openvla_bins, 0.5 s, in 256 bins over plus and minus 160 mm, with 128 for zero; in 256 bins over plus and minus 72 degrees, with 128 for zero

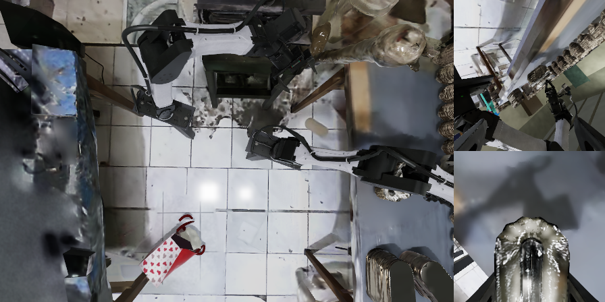R 634 82 758, 16 -25 96, 79 62 3, 67. L 237 -227 716, 71 47 53, 70 -47 -53, 91. Camera 860, 3 -6 -100

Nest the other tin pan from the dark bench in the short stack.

127 128 137 128 128 128 73 128 128 128 128 128 128 254
